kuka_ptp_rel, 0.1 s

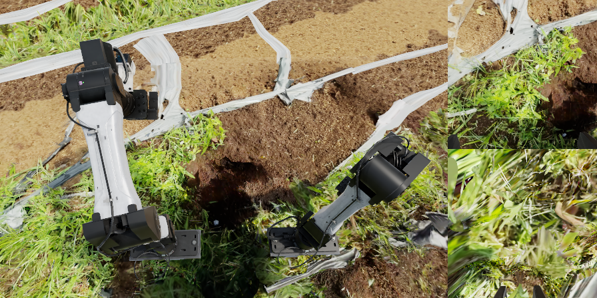R joints -52 103 36 -20 1 -2, 148 -406 296, 2 -6 -100, -77 -64 2, 22. L joints 13 77 99 -84 7 11, 276 252 674, 49 -2 -87, -1 -100 1, 95. Camera -162 44 1237, 49 -2 -87, -3 -100 1

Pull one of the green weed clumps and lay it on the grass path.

R: PTP_REL {A1 -0.07, A2 0.17, A3 0.26, A4 -0.10, A5 0.08, A6 0.06}
R: GRIP(0.0)
